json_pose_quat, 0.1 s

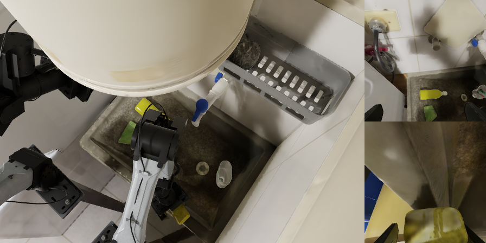R 178 -141 14, -7 -44 -90, 98 -19 1, 67. L 274 195 483, 83 -2 -55, -2 -100 -1, 92. Camera 143 -201 1124, 24 21 -95, 66 -75 0
{"right": {"position": [0.178, -0.141, 0.014], "rotation": [0.149, 0.752, 0.618, -0.171], "gripper": 0.067}, "left": {"position": [0.274, 0.195, 0.483], "rotation": [0.003, 0.881, -0.012, 0.473], "gripper": 0.092}}

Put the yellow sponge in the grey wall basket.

{"right": {"position": [0.180, -0.138, 0.013], "rotation": [0.144, 0.754, 0.619, -0.169], "gripper": 0.060}}
